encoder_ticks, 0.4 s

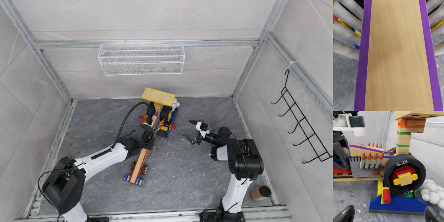R joints -4 114 40 78 -67 -9, 406 -181 145, 47 88 2, 86 -46 21, 82. L joints -41 103 70 -19 -14 -17, 377 29 105, 61 -23 -76, -34 -94 1, 31. Camera -67 -30 912, 61 -4 -79, -5 -100 2
2000,3341,2503,2932,1288,1948,82,1577,3214,2843,1834,1894,1859,31

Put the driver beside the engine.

2000,3341,2503,2932,1288,1948,82,1578,3223,2830,1861,1902,1855,21
